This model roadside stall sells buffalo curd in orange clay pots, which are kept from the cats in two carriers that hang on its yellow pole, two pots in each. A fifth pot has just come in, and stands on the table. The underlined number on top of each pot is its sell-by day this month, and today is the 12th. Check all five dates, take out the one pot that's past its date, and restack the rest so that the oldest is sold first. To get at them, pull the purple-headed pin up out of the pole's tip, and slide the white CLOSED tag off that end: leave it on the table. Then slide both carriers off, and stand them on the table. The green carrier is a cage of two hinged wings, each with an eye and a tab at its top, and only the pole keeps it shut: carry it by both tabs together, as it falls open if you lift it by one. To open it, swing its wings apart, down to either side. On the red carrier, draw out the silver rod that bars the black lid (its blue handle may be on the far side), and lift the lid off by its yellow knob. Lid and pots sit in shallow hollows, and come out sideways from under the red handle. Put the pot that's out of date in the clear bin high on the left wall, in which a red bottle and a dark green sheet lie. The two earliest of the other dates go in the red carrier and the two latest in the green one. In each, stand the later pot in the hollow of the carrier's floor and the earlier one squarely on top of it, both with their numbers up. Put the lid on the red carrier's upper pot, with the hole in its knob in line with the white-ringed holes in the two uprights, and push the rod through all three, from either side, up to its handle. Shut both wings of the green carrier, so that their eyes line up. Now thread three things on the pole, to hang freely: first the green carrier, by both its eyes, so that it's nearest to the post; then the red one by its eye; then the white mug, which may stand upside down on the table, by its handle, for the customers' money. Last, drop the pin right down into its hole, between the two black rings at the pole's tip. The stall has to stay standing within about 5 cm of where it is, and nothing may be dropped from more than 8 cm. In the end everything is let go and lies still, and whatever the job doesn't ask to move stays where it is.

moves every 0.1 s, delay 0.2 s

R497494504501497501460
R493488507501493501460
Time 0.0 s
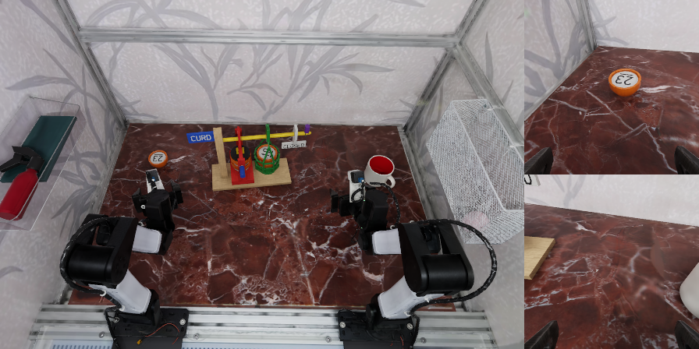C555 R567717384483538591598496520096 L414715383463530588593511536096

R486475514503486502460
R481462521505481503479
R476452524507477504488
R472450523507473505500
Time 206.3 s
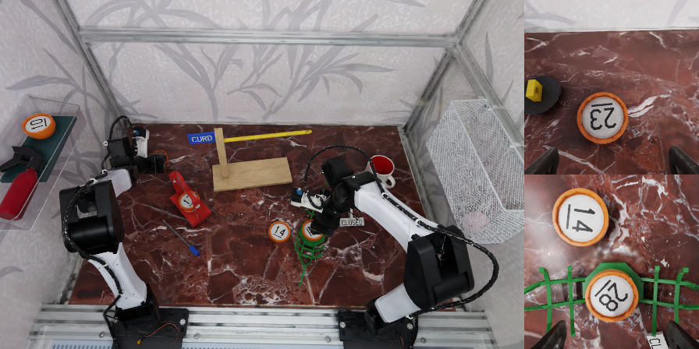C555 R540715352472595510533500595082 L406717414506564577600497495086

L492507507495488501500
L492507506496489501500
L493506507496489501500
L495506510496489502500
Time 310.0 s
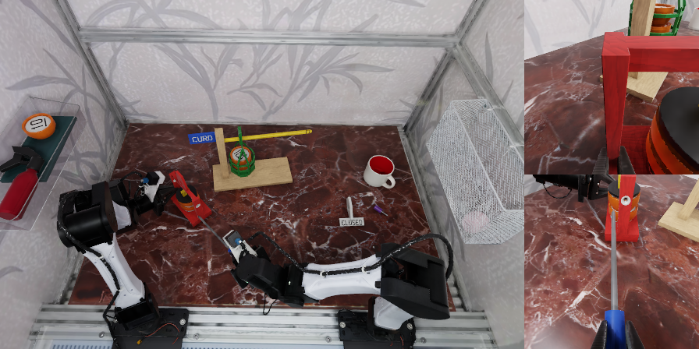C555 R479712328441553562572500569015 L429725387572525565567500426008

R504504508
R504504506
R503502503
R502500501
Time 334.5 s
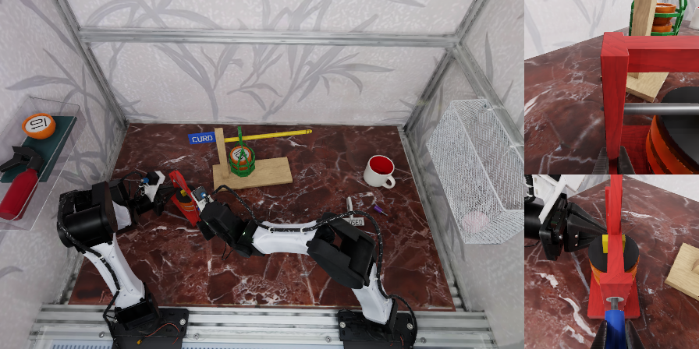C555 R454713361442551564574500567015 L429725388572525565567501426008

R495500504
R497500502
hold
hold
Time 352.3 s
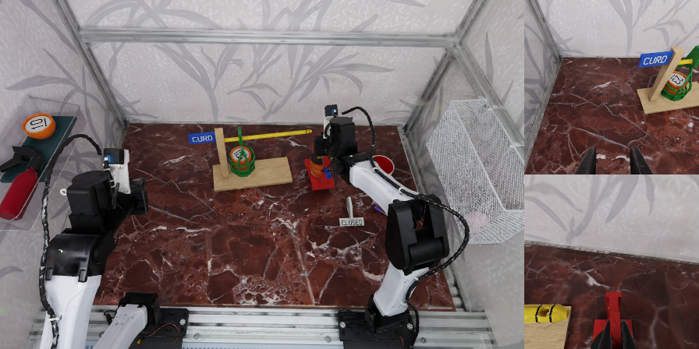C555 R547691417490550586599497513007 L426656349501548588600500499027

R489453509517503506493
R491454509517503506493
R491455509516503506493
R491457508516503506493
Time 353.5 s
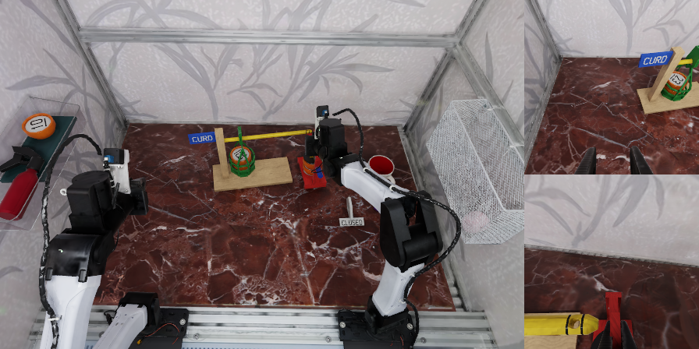C555 R542690418491546588599497512007 L426656349501548588600500499027

R498466504511501504493
R499470503509500504493
R500474502507500503493
R500478501505500502493
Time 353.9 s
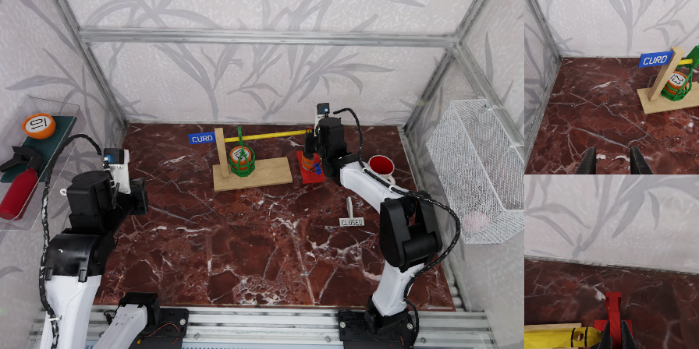C555 R542686420491541591599499510007 L426656349501548588600500499027

R501484500503500501493
R500491500
hold
R500504500
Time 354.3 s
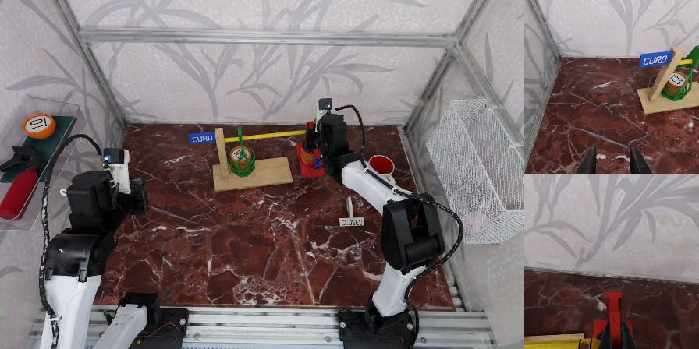C555 R542680420490536593599500510007 L426656349501548588600500499027

R500506500
R500505500
R500505500
R500505500
R500505500
R500505500
R500505500
R500505500
R500504500
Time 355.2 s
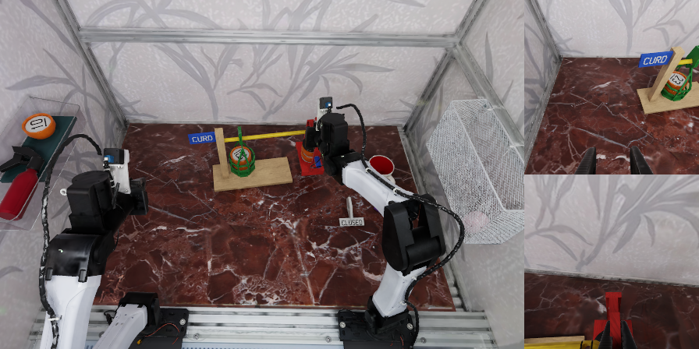C555 R542680420490536593599500510007 L426656349501548588600500499027

R500503500
R500503501
R500503501
R500502501
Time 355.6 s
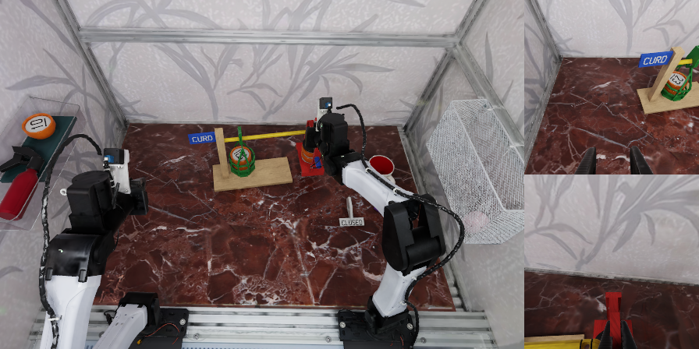C555 R542680420490536593599500510007 L426656349501548588600500499027

R500503501
R496502500500499500493
R492501499
R492501499
R490501499501498500493
R489501499
R490502500500498500493
R489501500500498500493
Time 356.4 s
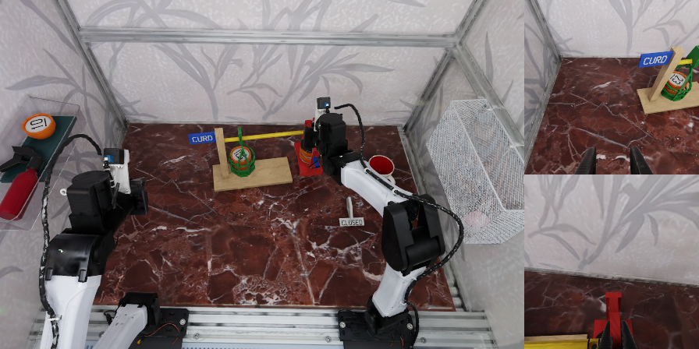C555 R539680419489536593599500512007 L426656349501548588600500499027

R488501500501497500493
R486501500501497501493
R486500500501497501493
R486500500501497501493
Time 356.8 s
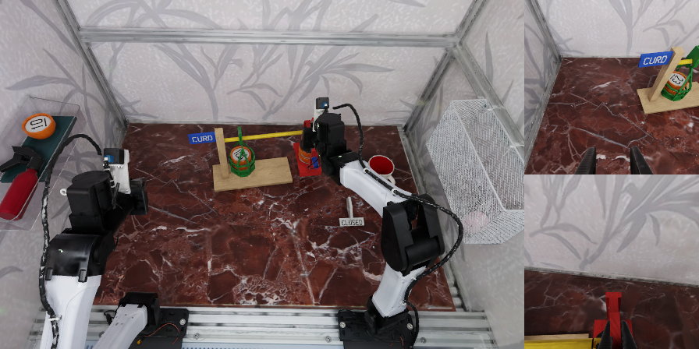C555 R539680419490536593599500511007 L426656349501548588600500499027

R487501500501496501493
R487501500501496501493
R487500500501496501493
R487501500501496501493
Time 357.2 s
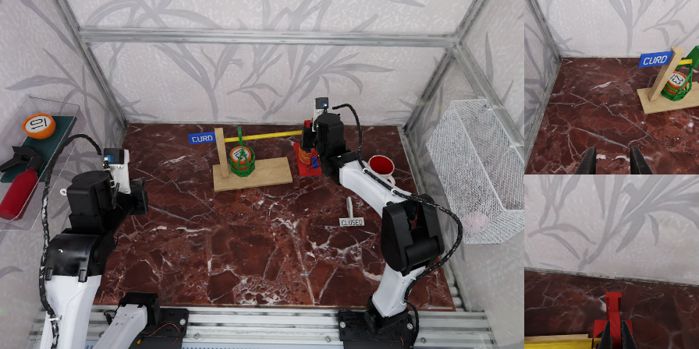C555 R539680419490536593599499511007 L426656349501548588600500499027

R488500500501496501493
R490500500501497501493
R494498500
R502498502
R507498503
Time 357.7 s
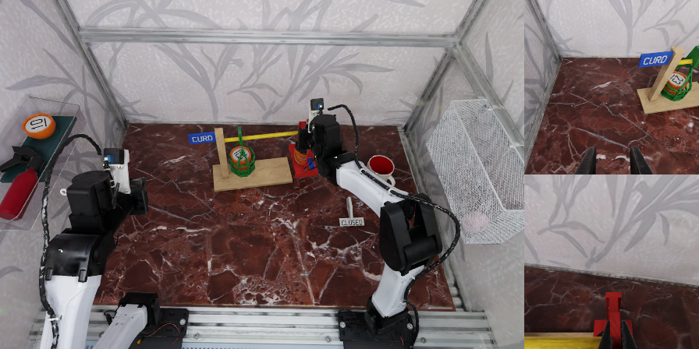C555 R534680418485536592599500516007 L426656349501548588600500499027

R508498503
R507499503
R506499502
R505499502
R505500501
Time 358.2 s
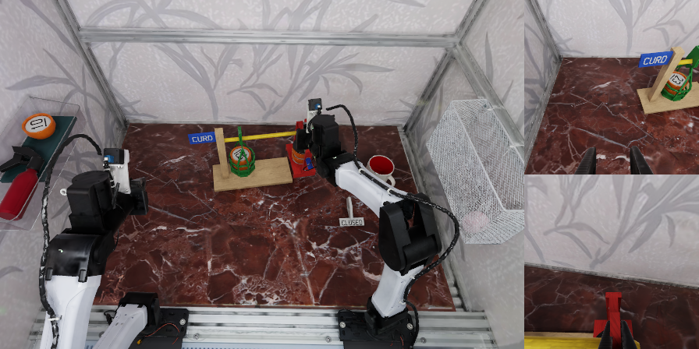C555 R533680419484535592599500517007 L426656349501548588600500499027

R505499501
R504500501
R504500501
R503500501
R502500500
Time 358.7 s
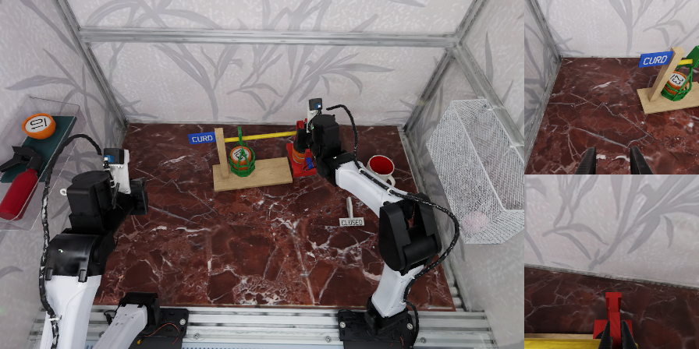C555 R534680419485535592599500516007 L426656349501548588600500499027

R502500500
R502500500
R502500500
hold
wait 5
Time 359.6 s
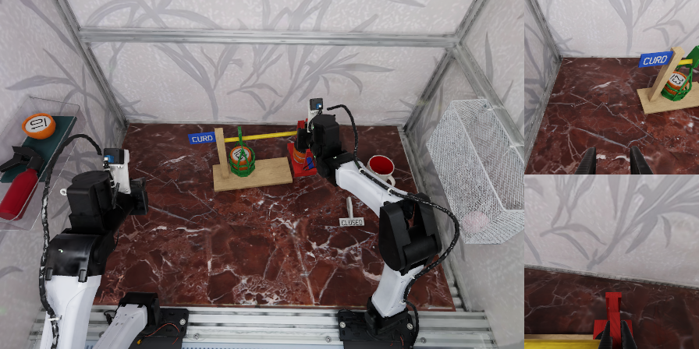C555 R535680419486535593599500515007 L426656349501548588600500499027

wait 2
R490500498
R481500497
R468500494
R457500493
R445499491499498502493
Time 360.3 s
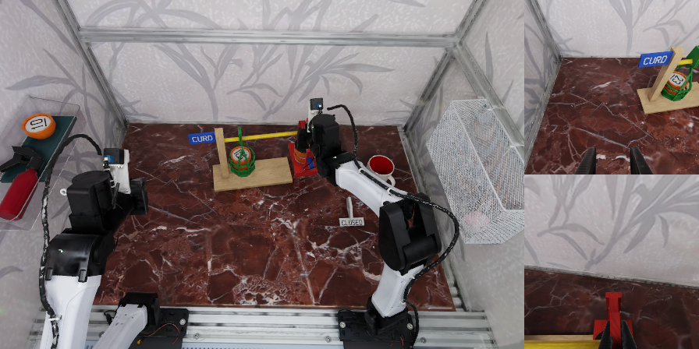C555 R534680419490535593599498512007 L426656349501548588600500499027

R443498489499497503493
R457498491499497503493
R467498492500499503493
R474499494
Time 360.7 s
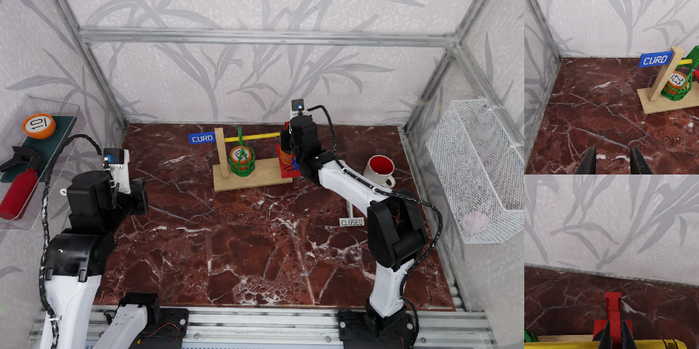C555 R519680417487536593599498514007 L426656349501548588600500499027

R474499494
R471499494
R472498493500497502493
R476499494500497502493
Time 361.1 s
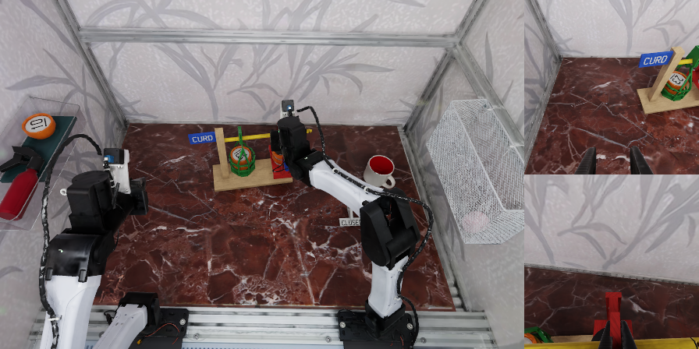C555 R514680417490536593599498512007 L426656349501548588600500499027

R479499494
R481499495
R482499495
R482501495
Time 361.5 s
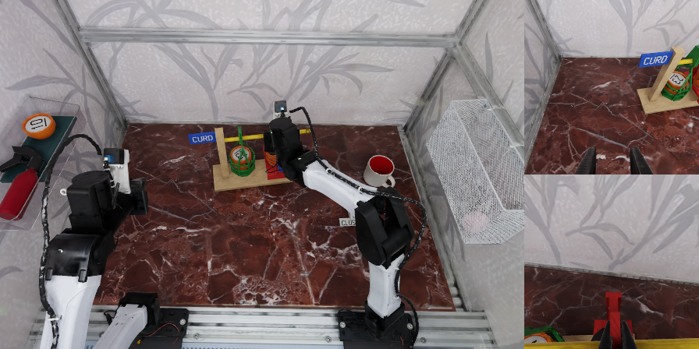C555 R510680416489536593599498512007 L426656349501548588600500499027

R483504495500498502493
R484504495
R486504495
R488504496
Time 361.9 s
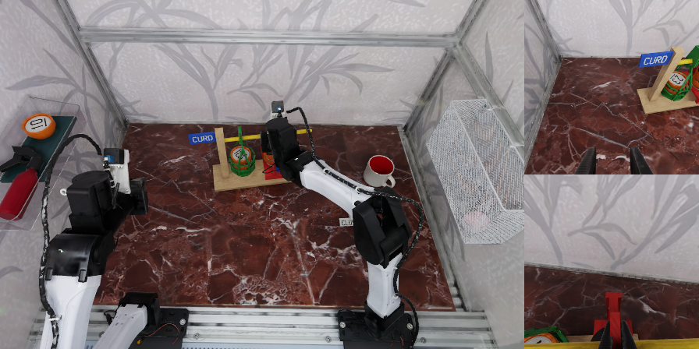C555 R508680416489536593599498512007 L426656349501548588600500499027

R490504496
R490505496
R490504496
R491504497
R494504498
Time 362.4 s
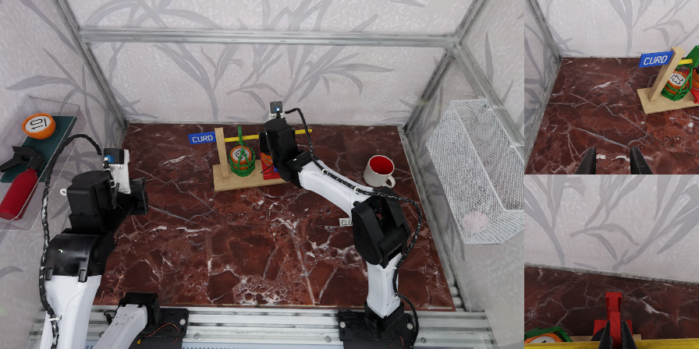C555 R507680416488535593599499513007 L426656349501548588600500499027

R498504499
R501504500
R502504500
R502503500
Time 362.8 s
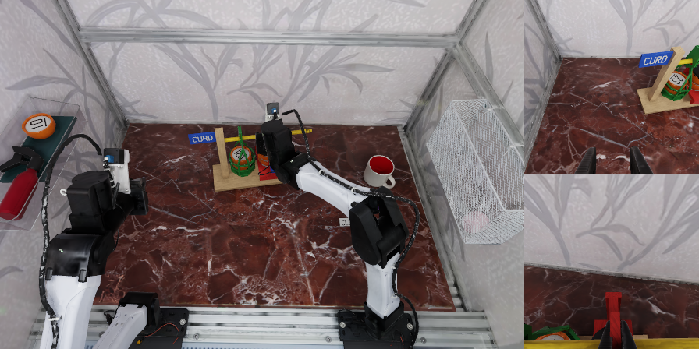C555 R505680415487535593599500514007 L426656349501548588600500499027

R502503500
R502503500
R502503500
R501503499
R501503499
R501503499
R501503499
R500503499
R500503499
R500503499499500500529
R500502499499500500529
R501504499498500499521
R503515496495500497500
R503520495493500496500
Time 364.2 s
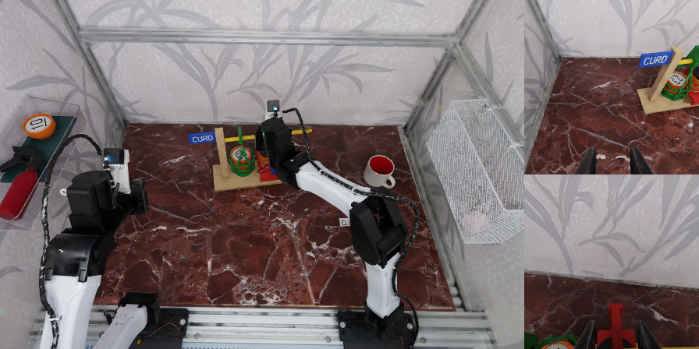C555 R504676416486529595599503514034 L426656349501548588600500499027

R503520495494500496500
R504514486494500496500
R506506478495500496500
R509495468496500497540
